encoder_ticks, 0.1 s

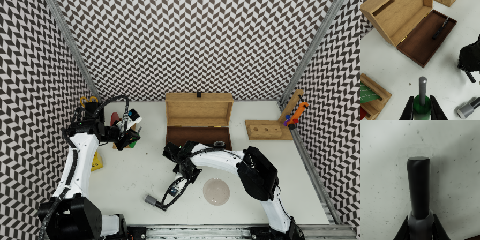R joints 56 123 94 -59 0 -91, 225 45 33, 0 3 -100, 53 85 2, 26. L joints 8 78 76 -62 39 54, 316 245 246, 41 -58 -71, -82 -57 -1, 22. Camera -119 57 879, 63 1 -77, 0 -100 -2
2690,3448,3115,1381,2045,1014,26,2141,2939,2915,1345,2492,2666,22

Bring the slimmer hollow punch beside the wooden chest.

2701,3466,3108,1400,2048,1009,0,2141,2939,2915,1345,2492,2666,0
